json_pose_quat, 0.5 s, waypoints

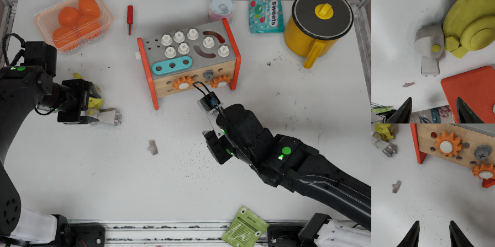R 248 -62 149, 50 40 -77, 62 -79 -1, 38. L 322 236 103, 13 -44 -89, 98 -6 17, 56. Camera 12 10 876, 33 -1 -94, 0 -100 1
{"right": {"position": [0.248, -0.062, 0.149], "rotation": [0.113, -0.889, -0.305, -0.322], "gripper": 0.038}, "left": {"position": [0.322, 0.236, 0.103], "rotation": [0.214, 0.720, 0.652, -0.104], "gripper": 0.056}}

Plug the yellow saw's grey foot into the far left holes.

{"right": {"rotation": [0.115, -0.888, -0.307, -0.322]}, "left": {"position": [0.322, 0.234, 0.075], "rotation": [0.185, 0.717, 0.665, -0.102]}}
